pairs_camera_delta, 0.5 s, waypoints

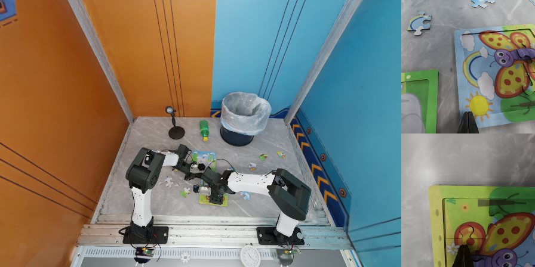R 59 335 861, -21 60 77, 12 -76 63, 0. L 8 247 935, 79 52 33, -24 75 -62, 0. Camera 897, -1 -64 -77

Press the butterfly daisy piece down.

R: position x=+9 y=+14 z=+6 rotation rx=-1.5 ry=+2.0 rz=-2.3 | L: position x=-3 y=-22 z=-29 rotation rx=+2.3 ry=+0.0 rz=+0.1
